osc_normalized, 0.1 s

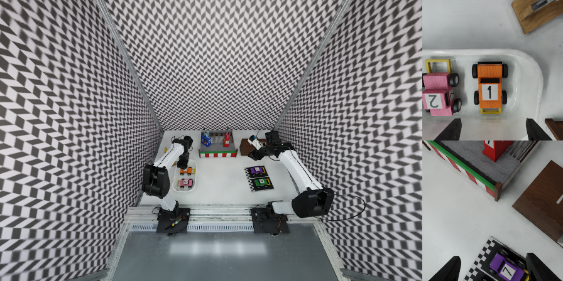R 333 -214 217, 43 37 -82, 65 -76 -1, 63. L 298 268 126, 3 18 -98, 100 -2 2, 64. Camera -112 59 896, 63 1 -77, 0 -100 -1

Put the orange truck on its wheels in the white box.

[0.000, 0.000, 0.000, 0.000, 0.000, 0.000, -0.21, 0.003, -0.001, 0.000, 0.000, 0.000, 0.000, -0.22]
